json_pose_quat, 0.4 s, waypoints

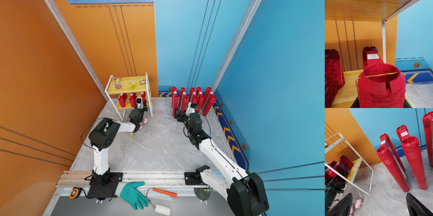R 372 -189 254, 95 26 -20, 13 -87 -48, 78. L 524 99 205, 98 -10 17, -10 -99 0, 36. Camera -54 -62 794, 64 0 -77, 0 -100 0
{"right": {"position": [0.372, -0.189, 0.254], "rotation": [0.239, -0.769, 0.095, -0.585], "gripper": 0.078}, "left": {"position": [0.524, 0.099, 0.205], "rotation": [0.038, 0.643, -0.033, 0.764], "gripper": 0.036}}

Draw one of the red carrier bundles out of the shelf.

{"right": {"position": [0.332, -0.121, 0.219], "rotation": [0.461, -0.704, 0.231, -0.488]}, "left": {"position": [0.527, 0.095, 0.199], "rotation": [0.044, 0.652, -0.047, 0.755], "gripper": 0.000}}
